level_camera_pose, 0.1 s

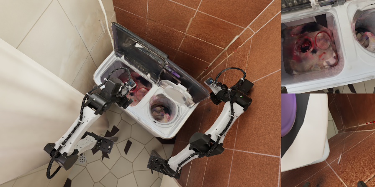R 422 806 247, -9 87 48, 74 -26 62, 51. L -76 768 222, 42 83 37, 64 2 -77, 94. Camera 1392, 0 96 28, 100 0 0
R606701312491587548574474562051 L481692306542583537564502423094

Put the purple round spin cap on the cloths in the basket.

R604702312487587548573476564050 L482689306548577542565501424094
